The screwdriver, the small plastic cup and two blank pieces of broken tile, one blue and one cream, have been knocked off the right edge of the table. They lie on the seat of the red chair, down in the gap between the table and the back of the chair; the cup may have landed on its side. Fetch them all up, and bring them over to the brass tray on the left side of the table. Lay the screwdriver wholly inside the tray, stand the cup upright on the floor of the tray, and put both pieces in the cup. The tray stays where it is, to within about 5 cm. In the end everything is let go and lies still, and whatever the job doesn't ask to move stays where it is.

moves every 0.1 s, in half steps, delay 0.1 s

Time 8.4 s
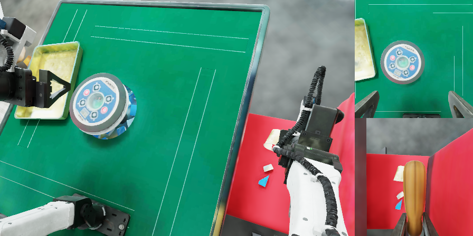C566 R534670287514592537597495474021 L404597311514589543595500470094

R372398485485506506490
R354432485485510506490
R349462488486516504490
R352474498492520501490
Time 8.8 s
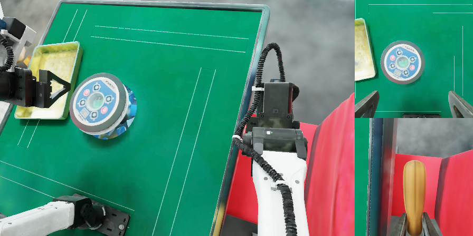C566 R509655290508594534598499481021 L404597311514589543595500470094

R358480509496524499490
R363488516498524498490
R369496518498524498490
R373500519500524498490
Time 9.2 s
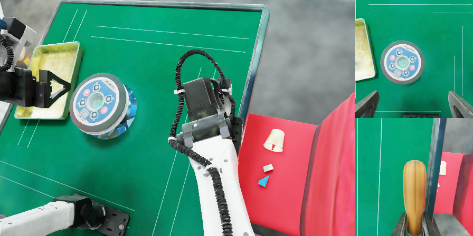C566 R482655295505595532598501480021 L404597311514589543595500470094

R417528510501522496490
R456552503501520494490
R493556497503518493490
R509552503505516493490
